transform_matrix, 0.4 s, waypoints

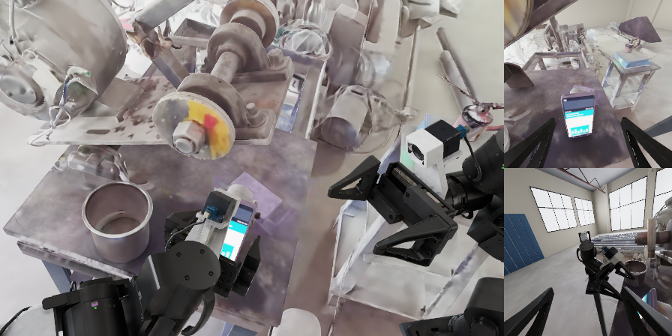R 89 -40 317, -20 98 8, 96 21 -19, 94. L 167 104 185, 79 -53 -32, -57 -82 -6, 94. Camera -122 153 666, 64 -16 -75, -16 -98 8
right matrix: 0.203 0.959 -0.196 0.089 -0.044 0.209 0.977 -0.040 0.978 -0.190 0.085 0.317; gripper: 0.094
left matrix: 0.228 -0.572 0.788 0.167 -0.229 -0.818 -0.527 0.104 0.946 -0.060 -0.318 0.185; gripper: 0.094

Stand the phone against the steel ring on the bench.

done
